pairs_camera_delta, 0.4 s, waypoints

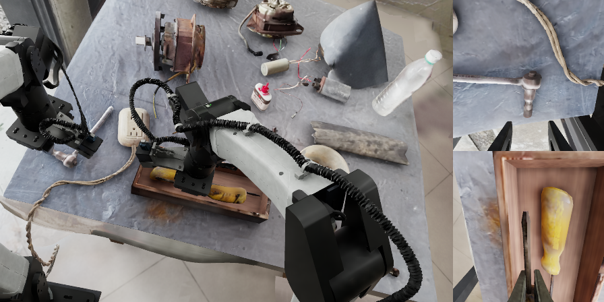R -79 68 695, -31 48 82, 18 -82 54, 9. L -346 -17 675, -17 46 87, -35 80 -49, 37. Camera 717, 17 -46 -87

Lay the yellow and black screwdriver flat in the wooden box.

R: position x=+2 y=+13 z=+24 rotation rx=+0.3 ry=+1.7 rz=+1.5 grip=-9 | L: position x=+0 y=+0 z=+0
